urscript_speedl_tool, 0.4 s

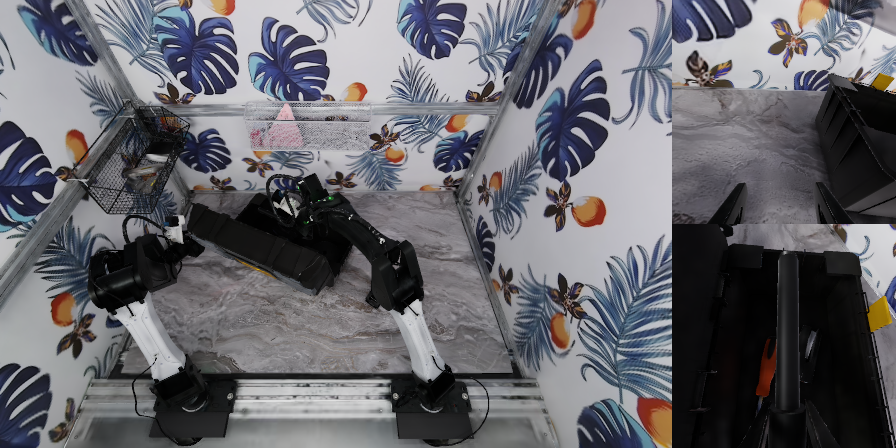R -143 727 584, -61 73 32, 41 -6 91, 24. L -465 812 614, 44 19 88, 88 -27 -38, 50. Camera 894, 0 78 63, 100 0 0

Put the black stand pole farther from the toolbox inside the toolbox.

speedl(in_tool([-0.106, 0.016, 0.202, 0.03, -0.01, 0.08]), a=5) # right
rq_move(251) # right
speedl(in_tool([0.000, 0.000, 0.000, 0.00, 0.00, 0.00]), a=5) # left
rq_move(118) # left
